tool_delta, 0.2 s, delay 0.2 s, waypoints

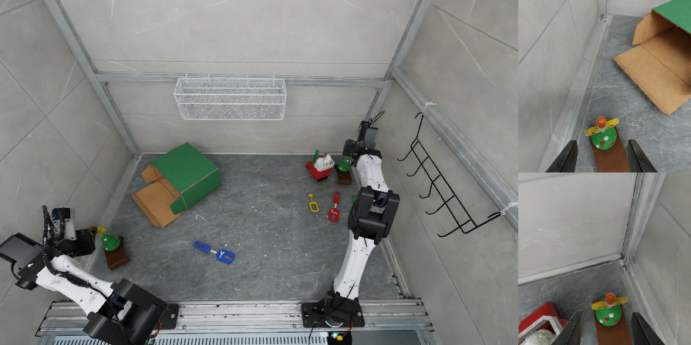R 428 679 730, 22 57 79, 96 2 -28, 42. L -528 675 318, -17 58 80, 98 1 20, 46. Camera 876, 2 76 65, 100 -2 0

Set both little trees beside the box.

R493500519500499500501 L499497519501500499501
